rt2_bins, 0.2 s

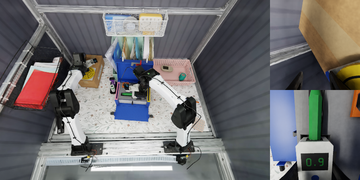R 339 -46 131, 2 20 -98, 100 -9 1, 50. L 604 398 140, 70 38 -61, -53 -30 -79, 48. Camera 1 1 850, 46 -2 -89, -3 -100 1

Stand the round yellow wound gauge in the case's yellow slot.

0 128 128 128 128 128 128 230 120 123 128 128 128 129 120
